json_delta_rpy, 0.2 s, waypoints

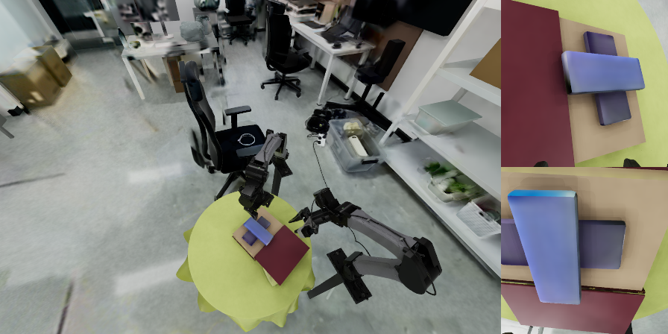R 288 -1 164, -7 24 -97, -89 -45 -5, 86. L 175 115 156, 76 -20 -61, 23 -80 55, 47. Camera 476 373 985, -22 -60 -77, -94 35 0

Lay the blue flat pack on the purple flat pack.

{"done": true}
